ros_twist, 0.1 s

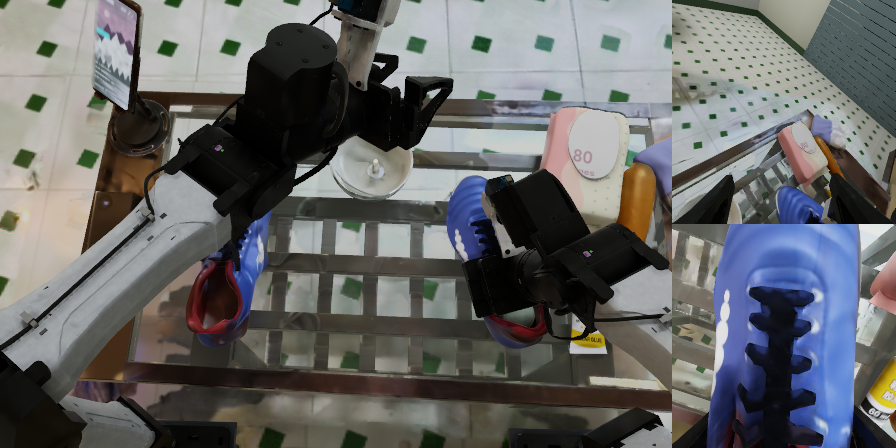R 216 -166 95, 23 11 -97, 28 -96 -5, 81. L 375 -44 299, 59 -72 -37, -62 -70 35, 74. Camera 0 0 869, 35 6 -94, 2 -100 -5

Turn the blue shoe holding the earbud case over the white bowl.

right_twist: {linear: {x: 0.107, y: 0.038, z: 0.066}, angular: {x: 0.51, y: -0.54, z: 0.06}}
right_gripper: {position: 0.040}
left_twist: {linear: {x: 0.000, y: 0.000, z: 0.000}, angular: {x: 0.00, y: 0.00, z: 0.00}}
left_gripper: {position: 0.074}
